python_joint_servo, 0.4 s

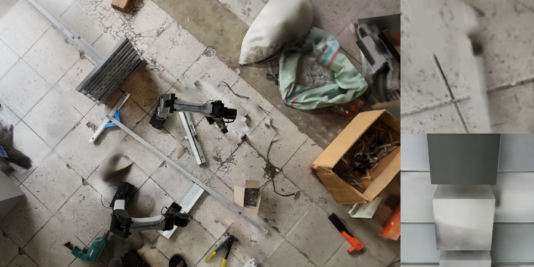R joints 15 111 74 -55 0 26, 331 -209 42, -1 0 -100, -20 -98 1, 17. L joints 20 105 92 -77 0 55, 322 413 150, 0 0 -100, -58 -81 0, 62. Camera 326 233 1392, -3 4 -100, 91 42 -1
right.servo_j([0.264, 1.930, 1.298, -0.952, 0.004, 0.459])
right.gripper.move(0.017)
left.servo_j([0.341, 1.839, 1.611, -1.344, 0.004, 0.959])
left.gripper.move(0.062)

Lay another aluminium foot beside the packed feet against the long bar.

right.servo_j([0.270, 1.934, 1.303, -0.945, 0.005, 0.463])
right.gripper.move(0.000)
